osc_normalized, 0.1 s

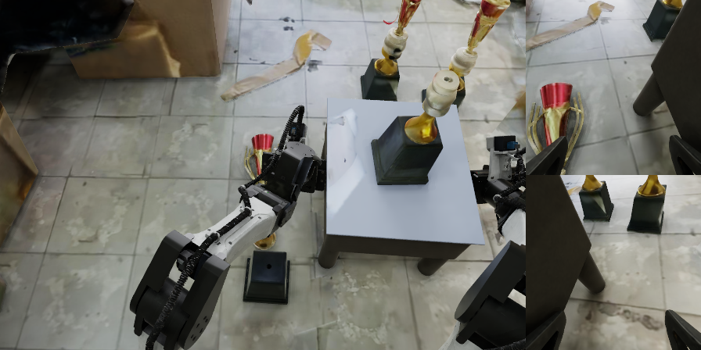R 495 -451 123, 85 18 -50, 14 -98 -13, 92. L 523 -76 121, 81 -24 -53, -23 -97 10, 92. Camera -5 4 910, 53 0 -85, 0 -100 0

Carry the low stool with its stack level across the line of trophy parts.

[-0.002, -0.068, 0.018, -0.029, -0.006, -0.031, -1.00, 0.007, 0.023, 0.038, -0.019, -0.025, 0.003, -1.00]
